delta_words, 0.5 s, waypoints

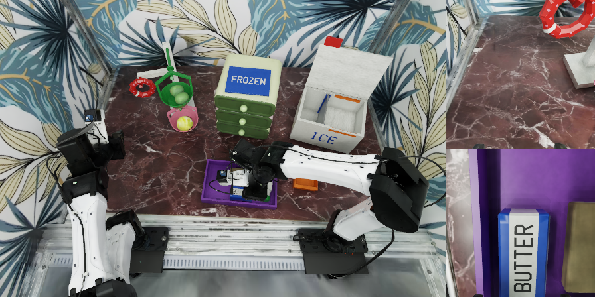R 64 770 271, -21 98 2, 9 0 100, 49. L -347 634 398, -7 48 87, 100 2 7, 44. Camera 844, -2 88 48, 100 2 0

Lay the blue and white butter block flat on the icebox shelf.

R left 5 down 41 away 2 cw 1 open 1 L right 0 tipaway 0 open 1
